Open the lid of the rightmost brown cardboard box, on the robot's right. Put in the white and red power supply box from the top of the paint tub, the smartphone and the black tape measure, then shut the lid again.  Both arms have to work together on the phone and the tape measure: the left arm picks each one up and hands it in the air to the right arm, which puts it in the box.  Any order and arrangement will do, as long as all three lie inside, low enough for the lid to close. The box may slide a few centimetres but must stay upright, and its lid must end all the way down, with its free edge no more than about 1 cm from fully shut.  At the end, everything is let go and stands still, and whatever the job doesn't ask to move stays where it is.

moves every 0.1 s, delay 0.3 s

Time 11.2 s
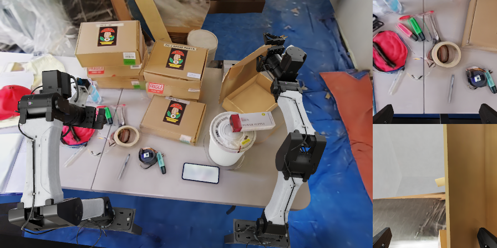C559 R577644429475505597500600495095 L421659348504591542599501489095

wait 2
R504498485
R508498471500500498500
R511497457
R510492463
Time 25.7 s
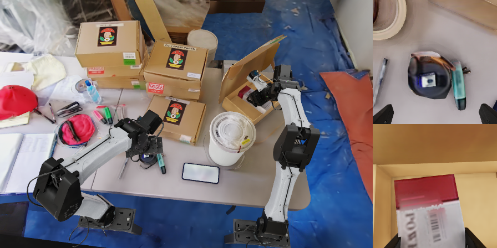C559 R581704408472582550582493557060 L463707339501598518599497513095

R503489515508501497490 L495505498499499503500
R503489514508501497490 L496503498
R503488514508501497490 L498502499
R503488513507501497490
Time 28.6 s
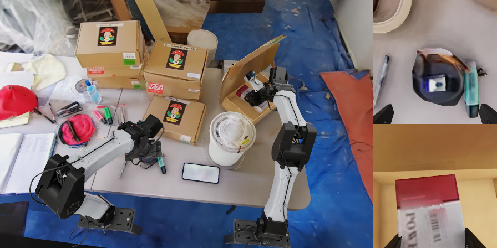C559 R580708412474580555582487556059 L460714336496599514599502514095

R500536500497499499490 L504509508504498498500
R499537499497499499490 L504508508503499498500
R499539498496499499490 L502509506503499498500
R499540498496499499490 L501509505
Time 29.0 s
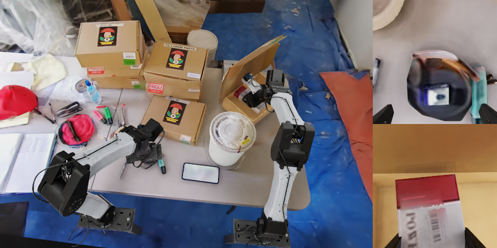C559 R579711413475578557581485557059 L460719337496599515599502515095

R499536498496499499490 L502506504
R499537498496499499490 L502505505
R499539497495499500490 L502506505
R498540497495498500490 L501507504
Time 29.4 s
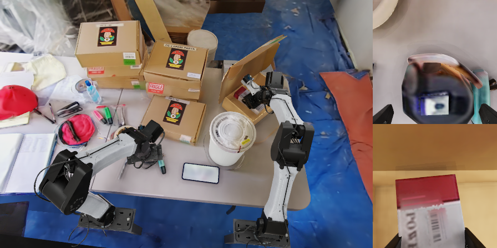C559 R579713414475578558581484556059 L461722337497599516599501515095

R498539497494498500490 L501505504
R498537496494499500490 L501503505
R498535495494499500490 L502501505
R498532496495499500490 L501501504
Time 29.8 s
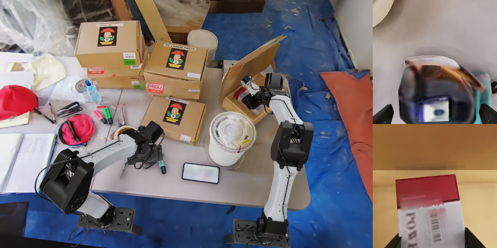C559 R579715414475577559581484556059 L461723337497599516599501515095

R498532495495498500490 L501501503
R498532495495498500490 L501501503
R498529495495499500490 L501501503
R498520496496499500490 L500501502
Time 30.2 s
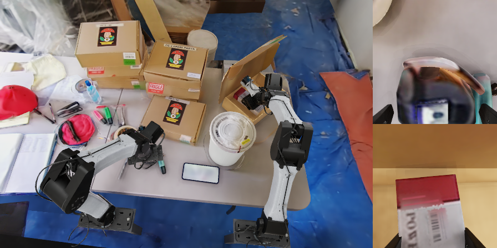C559 R579716414475577558581484556059 L461724337497599517599500515095

R499507498
hold
hold
hold
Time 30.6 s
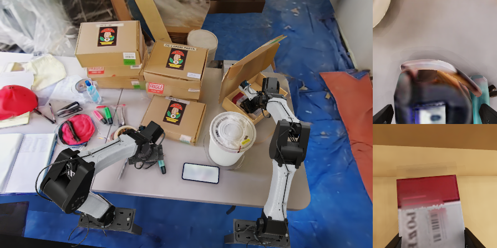C559 R579723413475580555580486558059 L461724338498598518599499515095

hold
R500501499499500500524 L499500500499499501466
R500501499499500500524 L499500500499499501466
R499501499499500500516 L499499500500500501482
L500499500500500500487
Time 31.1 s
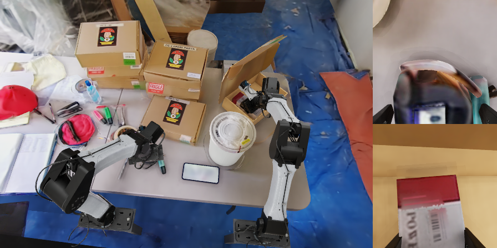C559 R579723413475580555580486558062 L461724338498598518599499515087

L500499500500500500487
L500499500500500500487
hold
R501500499
L500498500
hold
R501483500 L500476500
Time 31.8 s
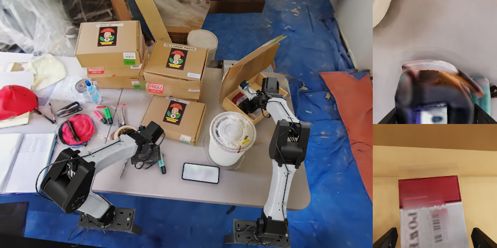C559 R578723413475580555580486558082 L461724338498598518599500515074

R502468499 L500455500
R504447493501501502500 L508438502505502496490
R506431486501503504500 L516429504511505492490
R506426480502505510500 L519441500513507490490
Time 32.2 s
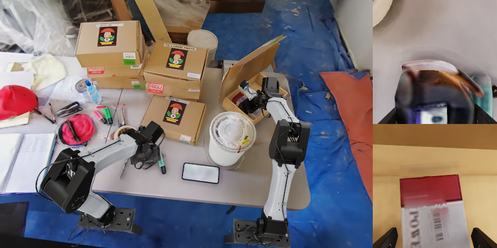C559 R578722413474580554580487558082 L461723337496599516599501515074

R505421480505508514500 L521457497513509490490
R505430482505509516500 L520471498512508491490
R502442480504510520500 L524472501515510489490
R499453477501510524500 L530470504518511486490
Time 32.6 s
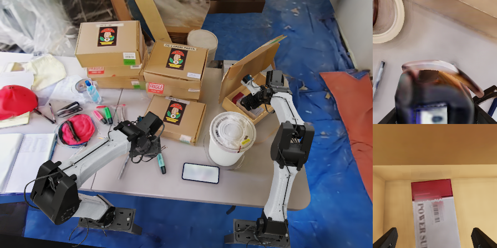C559 R579709410473580553582490557082 L465705339503597524599494512074

R497456473500511527500 L535467507522512483490
R498449474502511528500 L538465510524513482490
R497443472504511529500 L540463511525513481490
R495439473505510529500 L541461513526513480490
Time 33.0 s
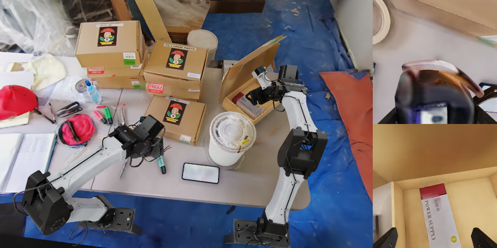C559 R580694405465573558588503548082 L470699337512594533599486504074

R494440471505509529500 L542458513526513479490
R493442471504508529500 L542456514527513479490
R494456478504505522500 L535460513523510482490
R494457476503504522500 L535457512523510481490
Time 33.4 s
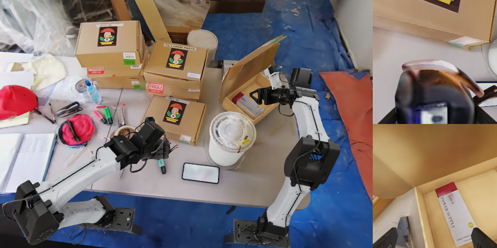C559 R580683397455564562589527537082 L478694337528585544596474489074

R494458472502504523500 L536454512524511480490
R495464474502503520500 L532456511522510482490
R492459472503502521500 L536452510524511480490
R488457470503502523500 L539448508525512478490
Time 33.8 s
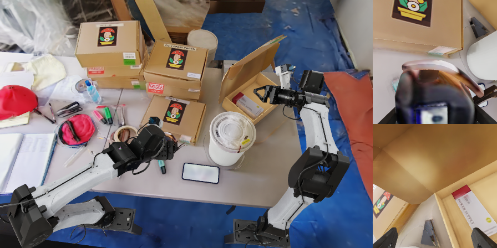C559 R579672390446553566583546531082 L485690338540575552592467477074

R489465474502501519500 L534451506523511480490
R486464472501500520500 L536446506524512478490
R481463470501499522500 L539440506526513476490
R484472474500499518500 L534444504523511478490
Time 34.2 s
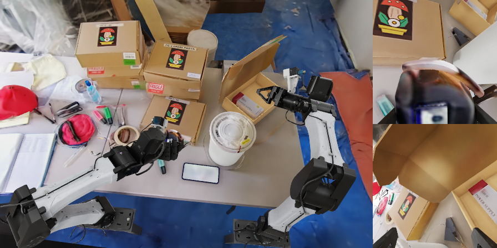C559 R577665383439542567573563526082 L491687339550565557587463466074

R479472473500498519500 L536441503524512477490
R475471473499498521500 L537439502526513476490
R478478476499498517500 L533445501523512479490
R473476475499496517500 L534444500524513479490
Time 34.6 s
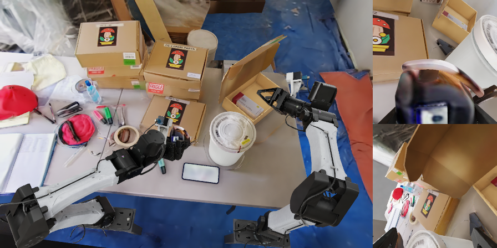C559 R572658375433533566560577523082 L497683340559553560580460456074

R468476475499494518500 L535441499525514477490
R471482476498495516500 L531443498523512478490
R468482474497494516500 L531440496524513477490
R467482474497494516500 L531436495526514476490
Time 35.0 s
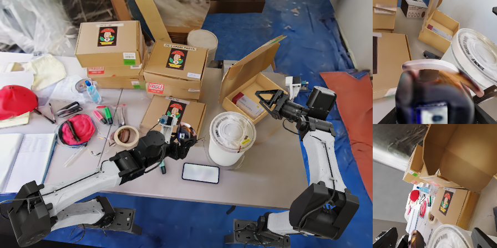C559 R566655369427524564545588518082 L503678341568540561573459445074

R469484474497494515500 L529437495525513477490
R468485472497493515500 L528437493526513477490
R471484472497493514500 L526436491526513477490
R474486474498493513500 L523437490525512477490
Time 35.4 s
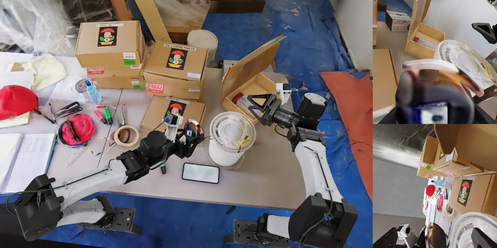C559 R556654362420516558528595512082 L510675343576527559565459436074

R478486475498494511500 L520438489523512478490
R482487478499495509500 L517439488522511479490
R485488479500496508500 L515440488521510480490
R489489482502497506500 L512441488520509481490
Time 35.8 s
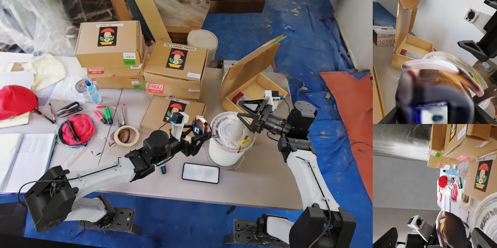C559 R546653356415509552514599505082 L517671344582514556556462427074

R491490484502497505500 L510442488519508482490
R492490485502497504500 L508441488519507482490
R492491485503497503500 L508441488519507482490
R493492485503498503500 L508442488518507483490
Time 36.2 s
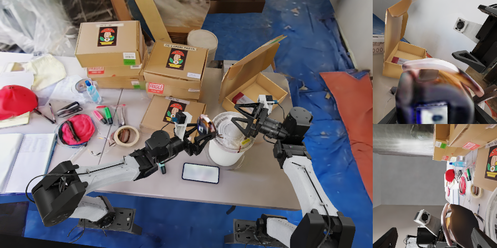C559 R542653351412505548506600500082 L520669344585507552551463422074

R495493487503499502500 L507443488517507483490
R495493487503499502500 L507443488517507483490
R494493487503498503500 L507441489517507483490
R496493489504499502500 L506442489517506483490
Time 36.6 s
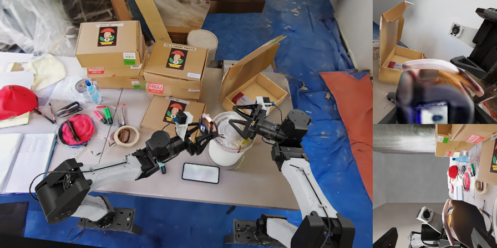C559 R540652349411503545502600498082 L522668344586503550548465420074

R497493491504499501500 L504443488516505484490
R499492492505500500500 L503444488516505484490
R499493492505500500500 L502445489515505485490
R500493492505500500500 L502446489515505485490
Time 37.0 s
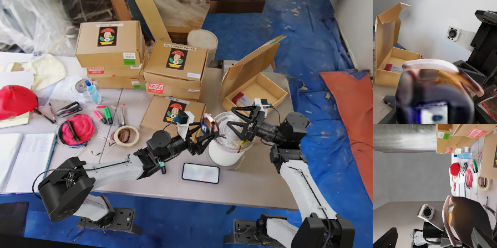C559 R538652348410502544500600496082 L523667343587501549546465418074

R500493492505500500500 L501450489514504486490
R500494494505500500500 L499458491512503488490
R500497497 L498467493509502490490
L496474496506500492490
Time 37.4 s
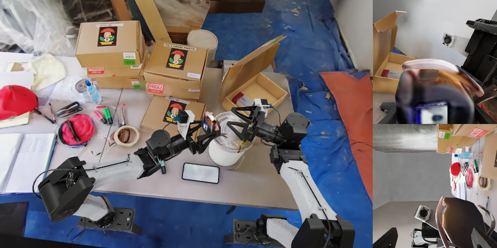C559 R538652347410501544500600497082 L524663343588496547543467416074

L496480498505500493490
L496486499503499495490
L498492500
hold
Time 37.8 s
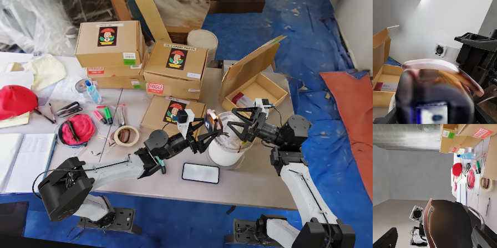C559 R538650346410499544500600501082 L525656341589487544539471413074

L500503502
L500504502
L500504501
L500504501
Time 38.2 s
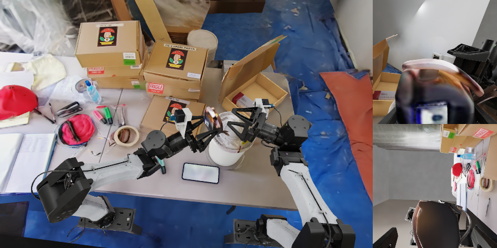C559 R538650346410499544500600501082 L524653340588481543537472412074

L500504501
L500504501
L500504501
L500504501
L500504500
R489502496498500499513 L500503500
R480504493497500498513 L500503500
R477504492497500497507 L501504500
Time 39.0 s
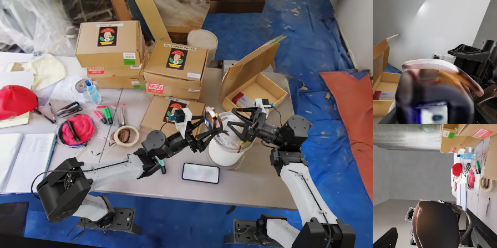C559 R538650346410499544500600501082 L524653341588481544538472412074

R481502495499502498500 L501503500
R486502500499504498500 L500503500
R489501502500504499500 L500502500
R491500502501504499500
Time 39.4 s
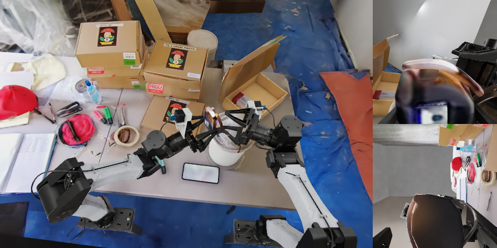C559 R532651342408501540500600498094 L524653341588482544538472412074

R493499502501504499500
R493498501502503499500
R494498501502503499500
R494497501502503499500
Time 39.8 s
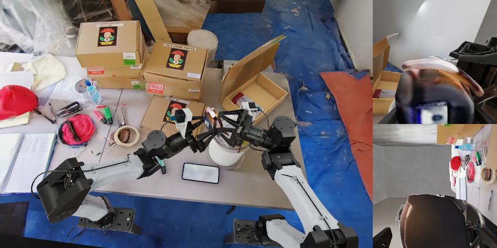C559 R527652342408502540501600497094 L524653341588482544538471412074

R494497500502503499500
R496497500502503499500
R499497501502503500500
R501497501502502500500
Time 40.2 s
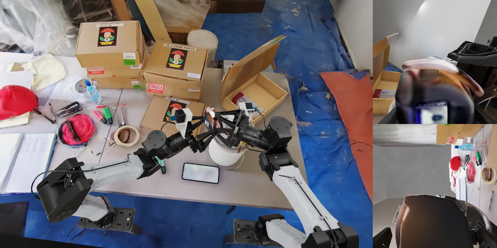C559 R524652342409503541501600496094 L524653341588483544538471412074

R501498501
R500496501
R500496501
R500496501
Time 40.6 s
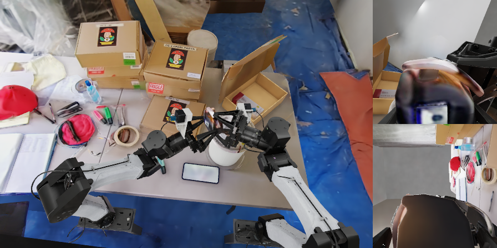C559 R524652342409503541502600496094 L524653341588483544538471412074

R500496500
R500497500
R500497500
hold
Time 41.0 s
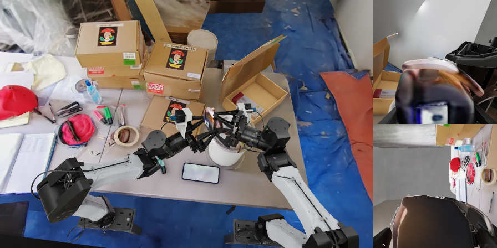C559 R524652342409503542502600496094 L524653341588483544538471412074

hold
hold
R500499500500500499467
R500500500500500499467
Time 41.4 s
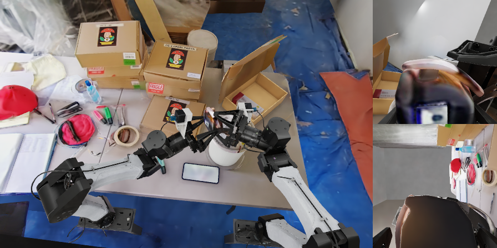C559 R524651342410502543501600497094 L524653341588482544538471412074

R500500500500500500481
R499499500500500500487
R499499500500500500487
R500499500500500500487
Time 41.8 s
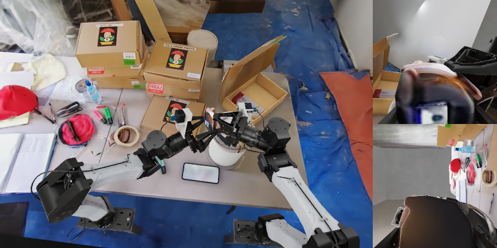C559 R524652342410503543502600498074 L524653340588483544538471412074

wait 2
L500501500500500500521
L500501500500500500521
L500502500500500501516
R501495501 L501508501498500503500
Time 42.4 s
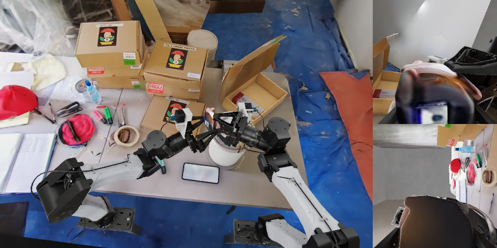C559 R524652342410503543502600498074 L524653340588482544538471412076

R514494508504502500490 L492515497497500504500
R527494515504504499490 L481518491497501505500
R538494521505505498490 L472520486498501505500
R528494515504502498490 L479516491498501505500
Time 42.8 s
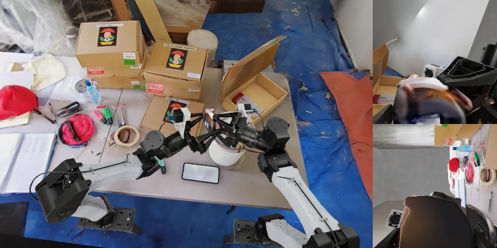C559 R524653342410504543502600495074 L523650340588479543537472411094

R520495518504503496490 L485520494498502508500
R517496523505505494490 L489527495497504511500
R520497533505508492490 L488535492497505515500
R518499526504508494490 L492530494497504513500
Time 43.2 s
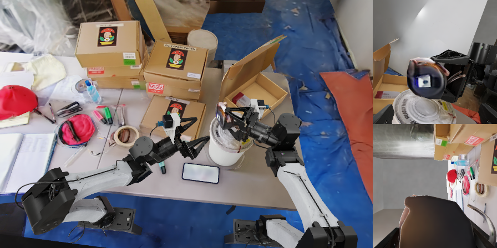C559 R534653349414505551504600497074 L516650335588478543537473411094

R521502528503509493490 L496530494498505514500
R524503530503511492490 L498534495498506517500
R528502537504513490490 L497538495498506519500
R532503540504515489490 L497538494498507520500
